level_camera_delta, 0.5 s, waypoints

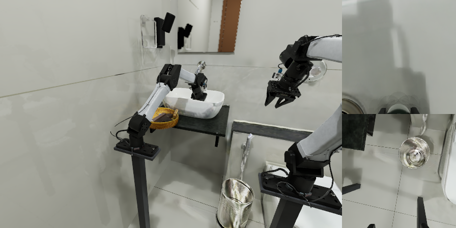R 426 204 613, -6 90 43, 96 17 -22, 39. L 228 355 1099, 35 79 51, 81 2 -58, 23. Camera 429, 0 38 93, 100 0 0

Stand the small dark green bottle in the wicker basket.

R500500500500500500501 L336381429508433495498
